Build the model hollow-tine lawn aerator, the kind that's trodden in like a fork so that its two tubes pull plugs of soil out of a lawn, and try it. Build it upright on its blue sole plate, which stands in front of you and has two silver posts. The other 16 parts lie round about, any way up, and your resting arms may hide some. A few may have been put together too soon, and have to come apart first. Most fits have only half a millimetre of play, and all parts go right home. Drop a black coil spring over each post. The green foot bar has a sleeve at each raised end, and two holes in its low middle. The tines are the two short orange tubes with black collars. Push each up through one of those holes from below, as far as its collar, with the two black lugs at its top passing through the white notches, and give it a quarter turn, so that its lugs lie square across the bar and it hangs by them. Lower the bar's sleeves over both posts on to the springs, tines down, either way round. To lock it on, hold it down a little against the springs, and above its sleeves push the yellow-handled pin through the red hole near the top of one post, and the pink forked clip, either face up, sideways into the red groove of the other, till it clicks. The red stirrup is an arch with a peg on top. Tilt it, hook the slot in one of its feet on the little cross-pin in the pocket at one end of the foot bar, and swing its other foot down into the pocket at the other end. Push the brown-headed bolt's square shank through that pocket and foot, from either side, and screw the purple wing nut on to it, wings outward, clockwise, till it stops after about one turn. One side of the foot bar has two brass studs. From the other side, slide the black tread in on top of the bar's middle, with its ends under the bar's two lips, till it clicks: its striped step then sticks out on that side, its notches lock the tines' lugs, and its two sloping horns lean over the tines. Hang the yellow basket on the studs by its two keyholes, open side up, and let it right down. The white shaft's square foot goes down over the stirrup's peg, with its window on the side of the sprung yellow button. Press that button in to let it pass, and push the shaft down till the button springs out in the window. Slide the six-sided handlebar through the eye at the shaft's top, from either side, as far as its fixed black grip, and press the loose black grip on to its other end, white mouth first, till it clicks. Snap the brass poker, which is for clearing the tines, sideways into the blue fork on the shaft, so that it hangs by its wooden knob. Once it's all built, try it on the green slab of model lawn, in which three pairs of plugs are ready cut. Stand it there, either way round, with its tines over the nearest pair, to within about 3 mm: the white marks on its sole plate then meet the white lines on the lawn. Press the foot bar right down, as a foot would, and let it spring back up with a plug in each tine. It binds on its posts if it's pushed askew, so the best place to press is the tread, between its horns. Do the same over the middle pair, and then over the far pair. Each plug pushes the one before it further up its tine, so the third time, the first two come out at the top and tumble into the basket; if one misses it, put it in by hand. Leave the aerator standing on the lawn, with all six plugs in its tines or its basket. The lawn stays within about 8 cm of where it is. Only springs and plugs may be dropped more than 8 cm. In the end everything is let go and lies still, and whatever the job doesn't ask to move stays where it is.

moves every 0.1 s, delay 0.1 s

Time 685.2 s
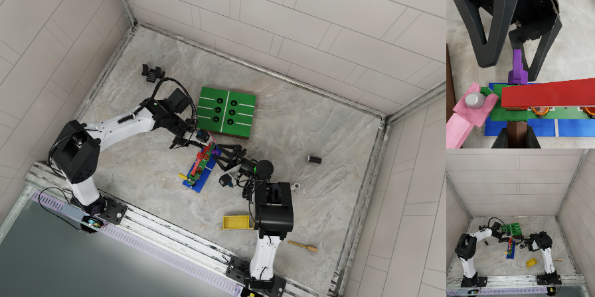C575 R497734310413503549478587456055 L486735315563571467453500411015

R499498497532498483500
R498498497522498488500
R499499497512498493500
R499499497506499496500
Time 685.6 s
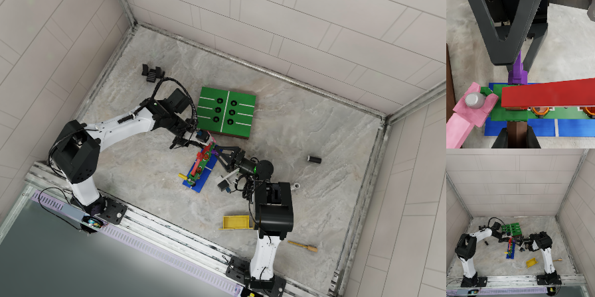C575 R497734310413502549495599486052 L486735315563571467453500411015

R499499497503499498500
R499499497
R499499497
R499499497
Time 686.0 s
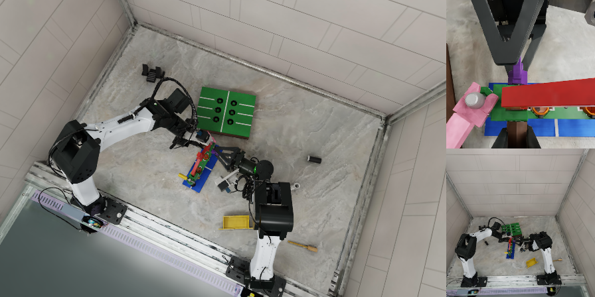C575 R497734310413503549497599490052 L486735315563571467453500411015

R499499498
R499498499
R499498499
R500498500
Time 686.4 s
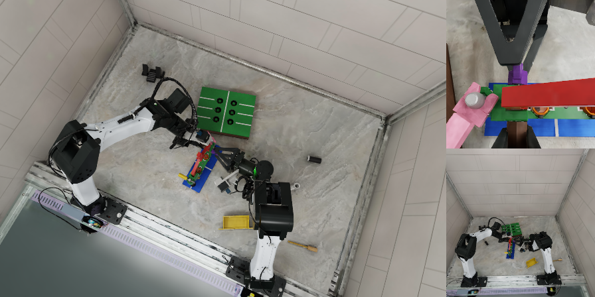C575 R497734309412503548498599490052 L486735315563571467453500411015

R500497500
R500498500
hold
hold
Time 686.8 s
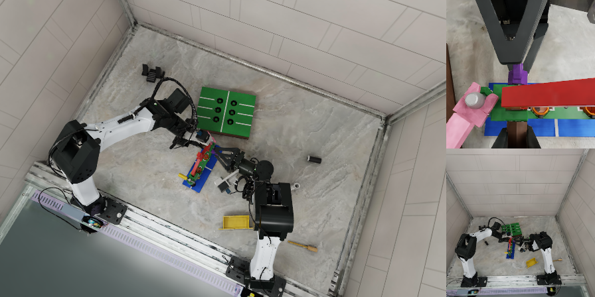C575 R497734309412503548498599490052 L486735315563570467453500411015

hold
R500500500500500500495
R500500500500500500495
R500500500500500500495
R500500500500500500495
